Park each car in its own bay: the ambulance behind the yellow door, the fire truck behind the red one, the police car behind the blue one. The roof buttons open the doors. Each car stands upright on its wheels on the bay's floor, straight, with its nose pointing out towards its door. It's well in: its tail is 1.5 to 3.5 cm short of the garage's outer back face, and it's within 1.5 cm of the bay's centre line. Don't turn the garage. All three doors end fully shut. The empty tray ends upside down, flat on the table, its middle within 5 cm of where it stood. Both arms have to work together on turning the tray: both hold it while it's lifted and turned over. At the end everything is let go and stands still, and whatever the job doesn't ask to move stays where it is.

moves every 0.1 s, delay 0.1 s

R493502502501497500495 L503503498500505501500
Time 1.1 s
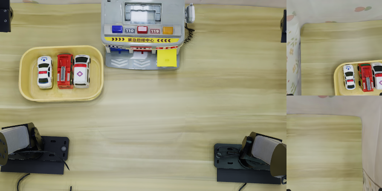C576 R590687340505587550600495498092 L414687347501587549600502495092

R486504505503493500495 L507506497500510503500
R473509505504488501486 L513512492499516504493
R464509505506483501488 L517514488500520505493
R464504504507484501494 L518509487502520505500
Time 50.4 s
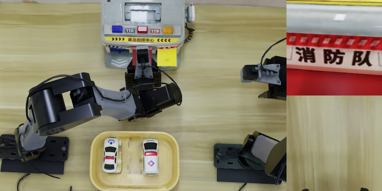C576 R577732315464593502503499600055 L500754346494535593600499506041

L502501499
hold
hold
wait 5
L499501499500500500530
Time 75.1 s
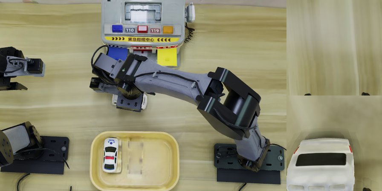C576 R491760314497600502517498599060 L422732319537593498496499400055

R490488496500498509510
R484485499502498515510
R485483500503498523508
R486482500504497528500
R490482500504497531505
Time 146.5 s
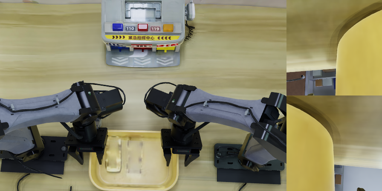C576 R522752265493576436600508499038 L465751266504576435600492498039

R500500500500500500472 L501500501501500499472
R500500500500500500484 L501500501501500499483
hold
hold
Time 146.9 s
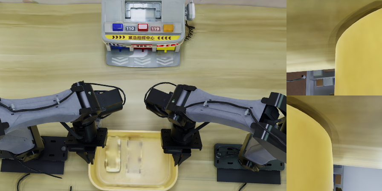C576 R522752265493576436600509499003 L465751266504576435600492497004

hold
R503496500500500498498 L498496501500500501497
R505493500500500497498 L496492501500500503497
R507485504504501495498 L495485504505499504497
R508477508509502494498 L494477507509498506497
R508473512517502493498 L497474513517497505498
R509473515523503493498 L500475517523496504498
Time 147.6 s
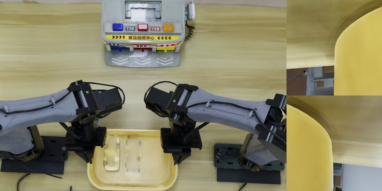C576 R522749265492579439600510500003 L465748267504579438600492496003

R509478518526504493498 L502481519527496504498
R509482521528504494498 L503485523529496503498
R509485523529505494498 L504488525530496502498
R508486525530505495498 L504489527530495501498
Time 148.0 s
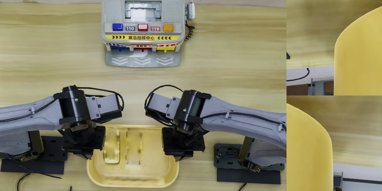C576 R522743268493590457600509502003 L465742269504590457600493494003

R508486526531505496498 L505489528531495501498
R507486528531505497498 L506489529531495500498
R507486528532505497498 L506489529532495499498
R506486529532505498497 L506489530532494499498
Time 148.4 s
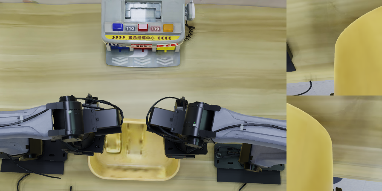C576 R523740272494598481600507504004 L466739274504598481599494491003

R505486530532505499497 L506489530532494498498
R505486531532505500497 L507488531532494497498
R505486531532505500497 L507488532532495496498
R505486531532505501497 L508488532532495496498
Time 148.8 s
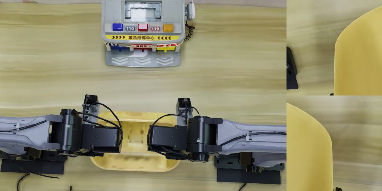C576 R524739276495600507600504504004 L467738278505600506599496489003

R505486531533505501497 L509489531532495495498
R504488531533504502497 L510490531533495495498
R503491531533504503497 L510492530532495495498
R501493531533504503498 L510493530532495494498
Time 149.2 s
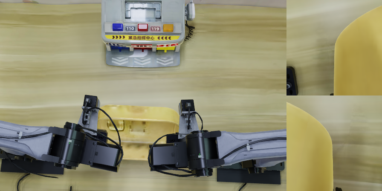C576 R525738281496595532600503505003 L468737283507595531599497487003

R499497528531504503498 L509498527531495493498
R497500525530503504498 L509502524530496493498
R498505521524502503498 L508507520524497494498
R499506517519501502498 L508508517519497495498
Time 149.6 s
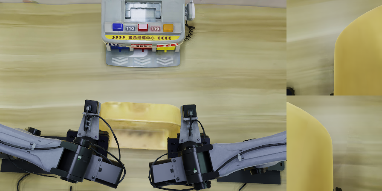C576 R526740285497584554600501505003 L469739287507585553599500486003

R498504514514501502498 L507507514514498495498
R498501512511501502498 L506503511511499496498
R498501511509500501498 L505503510509499496498
R498501510508500501498 L505503509508499496498
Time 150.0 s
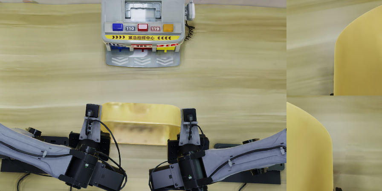C576 R526744286497579561600500505003 L470743289508580560599501486003

R499502510508500501498 L504505509507499496498
R499502509507500501498 L504504508507499496498
R500500509507500500498 L503503508507499497498
R501499510507500500498 L503501508507499498498
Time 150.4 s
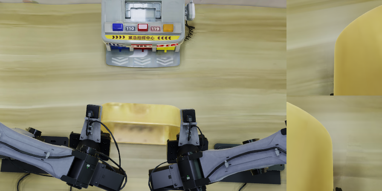C576 R526746287497578562600500505003 L470745289508579561599501486003

R501499509506500500498 L502501508506498498498
R501499508505500500498 L502500507505499498498
R501498507505501500498 L502500506504499498498
R501498506504501500498 L502500506504499498498
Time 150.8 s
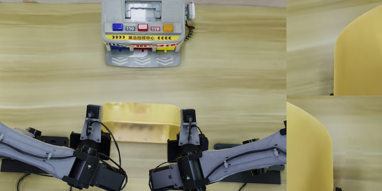C576 R527746288497577564600499505003 L470745290508577563599501486003

R500498506504501500498 L502500506504499498498
R501498506504501500498 L502500505504499498498
R500498505504501500498 L502499504503499498498
R500498504 L501499503502499498498
R499498503 L501498502
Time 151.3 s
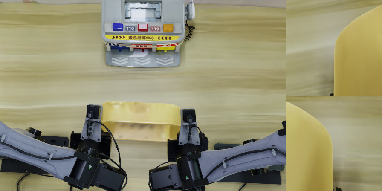C576 R527746288498576565600498505003 L470746291509576565599500486003

R500498502 L501498501
R500498502 L501498501
R500498501 L501498501
R500498501 L501498501
R500498501 L501498501
R500498502
R500498501
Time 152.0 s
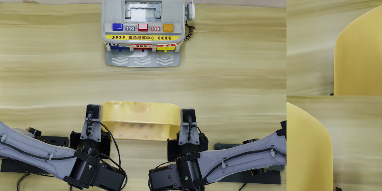C576 R527746289498575566600498505003 L470746291509575566599501486003

hold
R500499500500500501534 L501499500500499499534
R500499500500500501534 L501499499500499499534
R500499500500499500522 L501500499500501500522
